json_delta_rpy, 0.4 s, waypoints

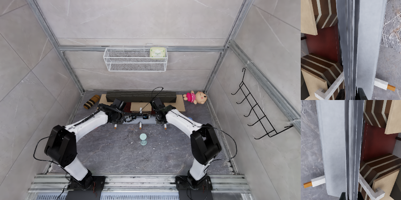R 377 -127 123, 50 -2 -86, 86 3 50, 10. L 379 147 118, 50 -1 -86, -86 4 -50, 10. Camera -125 -53 888, 65 -1 -76, 0 -100 0

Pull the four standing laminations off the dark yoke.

{"right": {"position": {"x": 16.5, "y": 6.6, "z": -5.7}, "rotation": {"roll": 2.7, "pitch": -5.4, "yaw": -1.5}, "grip": 0.04}, "left": {"position": {"x": 14.3, "y": 1.8, "z": -0.4}, "rotation": {"roll": -0.5, "pitch": -4.8, "yaw": 1.8}, "grip": 0.04}}
